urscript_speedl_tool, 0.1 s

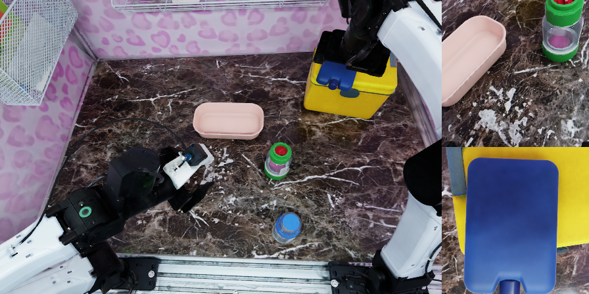R 256 468 452, 20 89 41, 92 -2 -40, 92. L -94 528 218, 59 59 55, 56 19 -80, 81. Camera 699, -7 88 46, 100 8 0

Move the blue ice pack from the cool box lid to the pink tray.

speedl(in_tool([0.000, 0.000, 0.000, 0.00, 0.00, 0.00]), a=5) # right
rq_move(0) # right
speedl(in_tool([0.000, 0.000, 0.000, 0.00, 0.00, 0.00]), a=5) # left
rq_move(31) # left
